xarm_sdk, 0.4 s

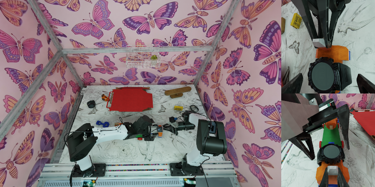R 230 -175 124, 5 95 -31, 100 -6 0, 15. L 224 -112 106, 29 -66 -70, -93 -1 -37, 91. Camera -107 -27 906, 63 0 -77, -1 -100 -1
right.set_servo_cartesian([230.0, -175.2, 124.0, -179.2, -71.8, 86.0])
right.set_gripper_position(139)
left.set_servo_cartesian([224.2, -112.1, 106.1, -151.8, -37.9, -107.5])
left.set_gripper_position(841)

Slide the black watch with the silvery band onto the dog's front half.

right.set_servo_cartesian([230.0, -175.2, 124.0, -179.3, -71.9, 86.1])
right.set_gripper_position(131)
left.set_servo_cartesian([207.6, -25.5, 176.5, -151.0, -39.2, -101.0])
left.set_gripper_position(848)
